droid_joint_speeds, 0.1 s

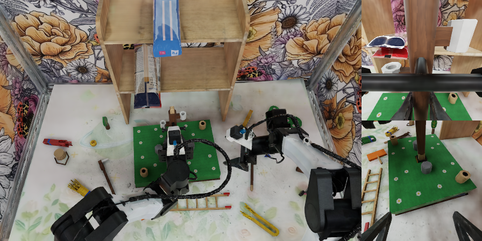R joints 1 111 73 -37 -55 -71, 388 -161 97, 15 82 -56, 98 -18 1, 93. L joints -50 114 57 58 -54 -1, 413 21 188, 100 7 1, 7 -100 2, 22. Camera -8 14 926, 53 -2 -85, -2 -100 1

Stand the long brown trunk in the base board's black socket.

[0.00, 0.00, 0.00, 0.00, 0.00, 0.00, 0.00, 0.00, 0.02, 0.00, 0.03, 0.00, 0.01, 0.88]
